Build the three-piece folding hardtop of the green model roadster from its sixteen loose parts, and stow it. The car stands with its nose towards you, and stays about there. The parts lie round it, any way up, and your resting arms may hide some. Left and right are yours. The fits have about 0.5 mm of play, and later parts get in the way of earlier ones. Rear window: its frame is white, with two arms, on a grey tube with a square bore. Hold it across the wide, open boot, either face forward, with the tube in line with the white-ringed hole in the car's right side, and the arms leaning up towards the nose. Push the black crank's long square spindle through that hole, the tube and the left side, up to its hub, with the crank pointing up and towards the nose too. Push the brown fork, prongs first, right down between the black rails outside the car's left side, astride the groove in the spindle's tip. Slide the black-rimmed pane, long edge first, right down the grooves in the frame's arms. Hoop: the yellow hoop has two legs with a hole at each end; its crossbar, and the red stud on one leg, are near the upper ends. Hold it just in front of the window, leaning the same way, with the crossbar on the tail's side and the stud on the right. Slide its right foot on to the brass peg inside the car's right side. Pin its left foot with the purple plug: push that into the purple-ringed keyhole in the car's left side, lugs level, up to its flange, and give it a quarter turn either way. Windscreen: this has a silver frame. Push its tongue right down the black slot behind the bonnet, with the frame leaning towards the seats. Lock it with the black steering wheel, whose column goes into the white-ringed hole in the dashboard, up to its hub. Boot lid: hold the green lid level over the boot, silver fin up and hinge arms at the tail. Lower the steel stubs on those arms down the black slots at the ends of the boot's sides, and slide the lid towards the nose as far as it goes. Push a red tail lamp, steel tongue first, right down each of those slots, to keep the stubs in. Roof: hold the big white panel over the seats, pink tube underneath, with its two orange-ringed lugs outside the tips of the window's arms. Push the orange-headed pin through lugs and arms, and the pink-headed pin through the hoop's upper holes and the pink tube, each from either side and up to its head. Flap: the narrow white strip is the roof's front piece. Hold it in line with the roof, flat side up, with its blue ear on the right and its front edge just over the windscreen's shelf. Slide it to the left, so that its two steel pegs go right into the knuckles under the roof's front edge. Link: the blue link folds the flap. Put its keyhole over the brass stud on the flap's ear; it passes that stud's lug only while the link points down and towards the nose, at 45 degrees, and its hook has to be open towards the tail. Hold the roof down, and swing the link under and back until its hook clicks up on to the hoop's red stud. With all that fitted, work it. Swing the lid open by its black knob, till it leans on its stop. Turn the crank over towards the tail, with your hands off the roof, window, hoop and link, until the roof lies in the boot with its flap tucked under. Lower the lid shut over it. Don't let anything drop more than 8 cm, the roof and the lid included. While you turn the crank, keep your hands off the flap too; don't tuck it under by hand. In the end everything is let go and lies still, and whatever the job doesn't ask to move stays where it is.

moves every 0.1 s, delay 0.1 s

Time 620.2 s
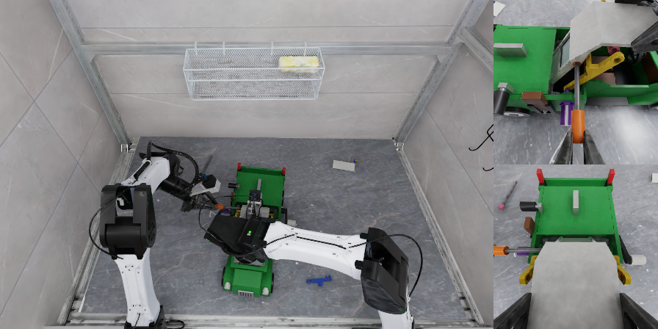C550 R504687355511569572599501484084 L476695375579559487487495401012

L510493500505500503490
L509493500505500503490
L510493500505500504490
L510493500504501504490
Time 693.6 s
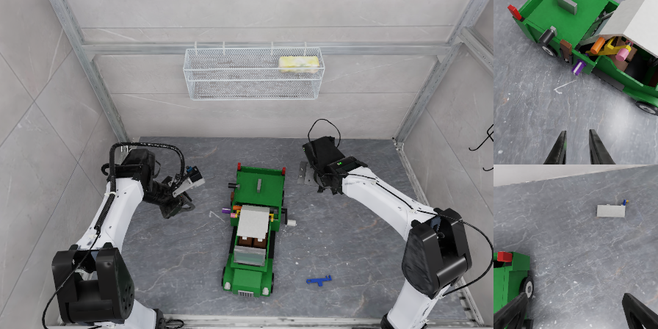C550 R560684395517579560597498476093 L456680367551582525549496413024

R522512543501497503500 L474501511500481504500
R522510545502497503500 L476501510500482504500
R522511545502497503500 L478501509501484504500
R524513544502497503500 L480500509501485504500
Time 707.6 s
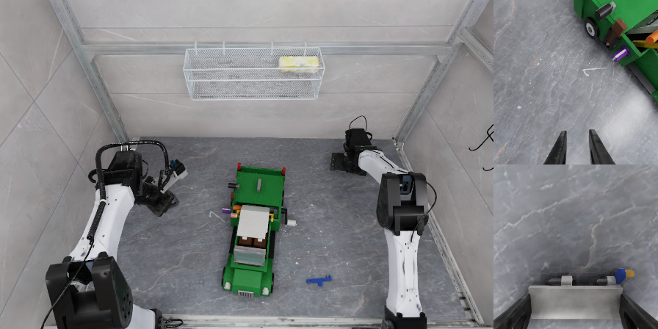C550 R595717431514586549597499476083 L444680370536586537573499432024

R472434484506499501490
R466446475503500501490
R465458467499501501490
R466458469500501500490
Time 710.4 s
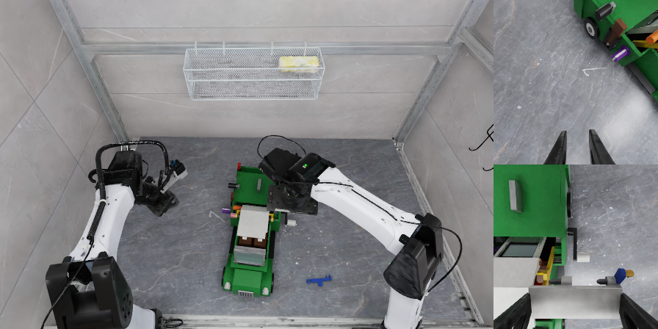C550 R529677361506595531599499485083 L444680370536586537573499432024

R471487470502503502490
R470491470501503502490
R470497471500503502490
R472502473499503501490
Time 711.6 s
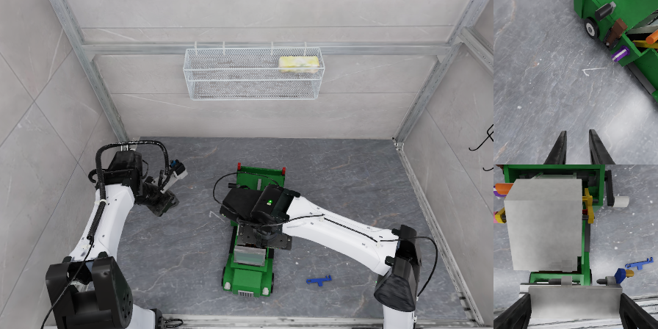C550 R510679338504596527599500485083 L444680370536586537573499432024

R488504496
R488506495
R488505495
R489503496
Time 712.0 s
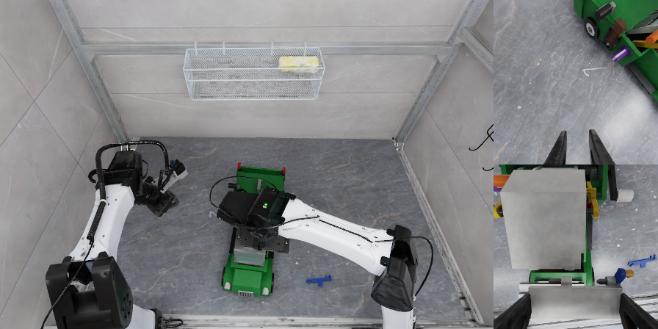C550 R509681337504597526599500484083 L444680370536586537573499432024

R491502497
R493501499
R493501499
R493501499
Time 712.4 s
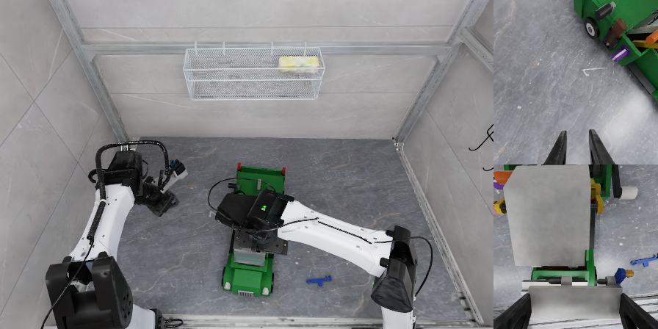C550 R508681336504597526599501484083 L444680370536586537573499432024

R493501499
R493501499
R493501499
R494500500
R495498501
R497496502
R498495502
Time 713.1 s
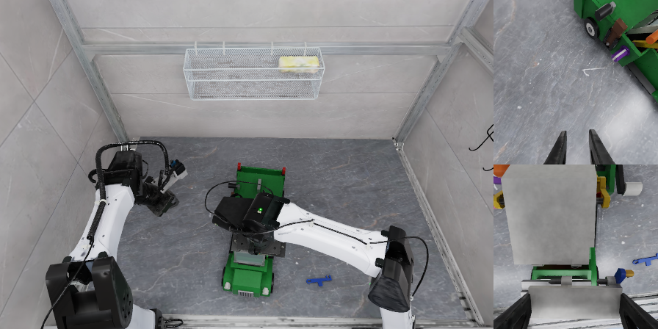C550 R507682336504597526599500484083 L444680370536586537573499432024

R499496502
R499496502
R499496502
R499496502
R499496502
R499496502
R499496502
R500497502
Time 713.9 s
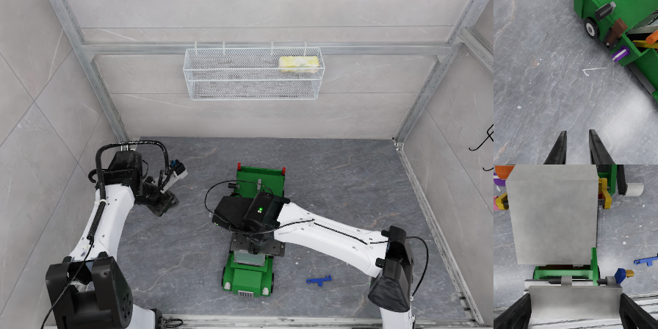C550 R506682336503597526599501484083 L444680370536586537573499432024

R500498501
hold
hold
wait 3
R501503501
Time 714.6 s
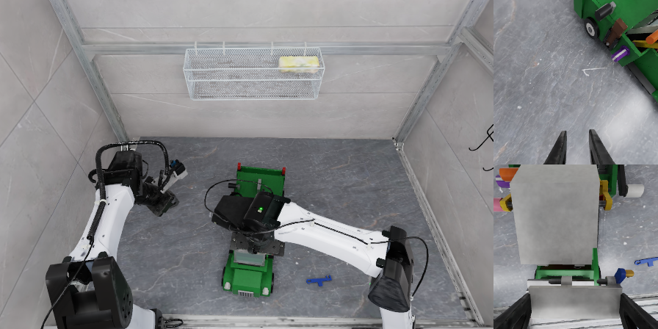C550 R506681336503596527599501484083 L444680370536586537573499432024

R501508502501500499490
R501511502
R501514502501500498490
R502513501
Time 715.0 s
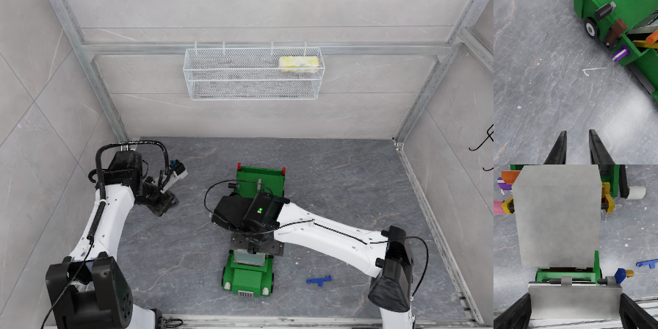C550 R506682337503596528599502484083 L444680370536586537573499432024

R501513501501500497490
R502515501501500497490
R502515500501500497490
R503513500500500497490
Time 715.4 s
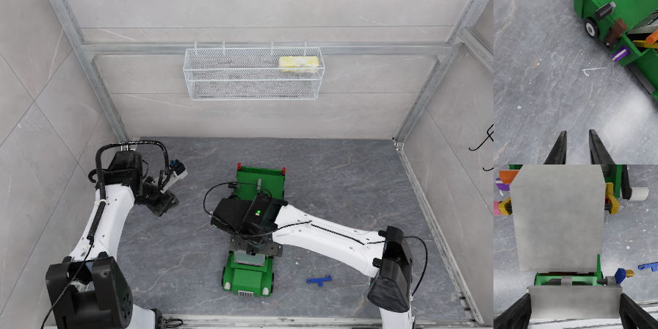C550 R506685337504596529599501484083 L444680370536586537573499432024

R503510500
R503508500
R503508500
R503508499
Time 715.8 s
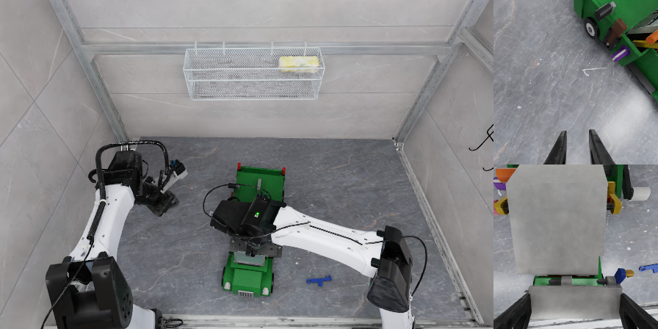C550 R505685337504595530599501484083 L444680370536586537573499432024

R504508499
R504508499
R504508499
R504508499
R504508499
R503506499
R502504500
hold
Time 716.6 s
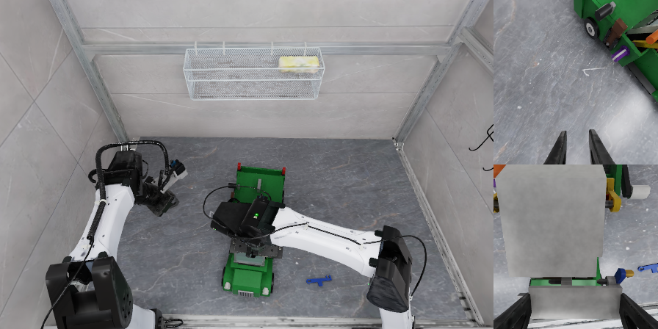C550 R506687337505595529599499484083 L444680370536586537573499432024

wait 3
R501501503
R500500506
R500501507
R499500508
R498498507
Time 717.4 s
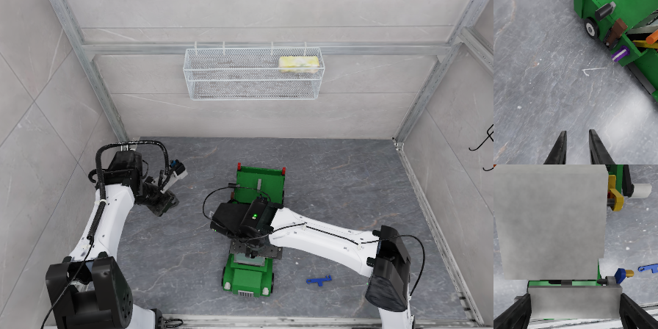C550 R506688337506596529599498484083 L444680370536586537573499432024

R498498507
R498498506
R498498506
R498498506
R498498506
R499498505
R499498505
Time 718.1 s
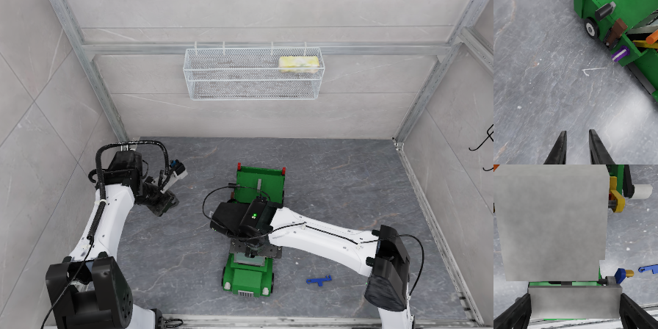C550 R506688338506596529599499484083 L444680370536586537573499432024

R499498504
R499498504
R499498504
R499498504
R499498503
R499498503
R499498502
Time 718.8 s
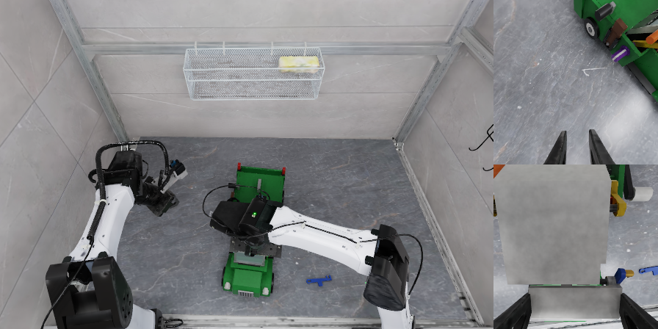C550 R506688338506596529599498484083 L444680370536586537573499432024

R499497502
R499496502
R499496502
R499496502
R500497501
R500497501
R500497501
R500497501
R500497501
R500497501
R498497502
R497497503
R498498502
hold
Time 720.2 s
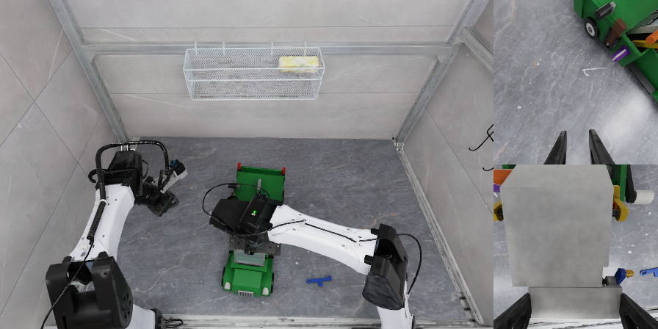C550 R505687340505595530599500484083 L444680370536586537573499432024

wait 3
R498501499
R495501499
R492501498
R490500498
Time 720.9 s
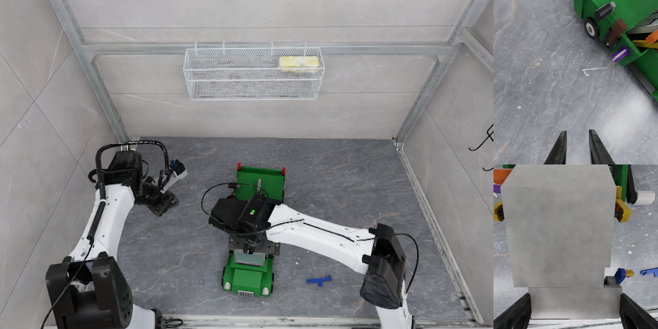C550 R504688340506596529599498484083 L444680370536586537573499432024

R489499499500499502490
R488499500
R487499500500500503490
R485499500501500504490
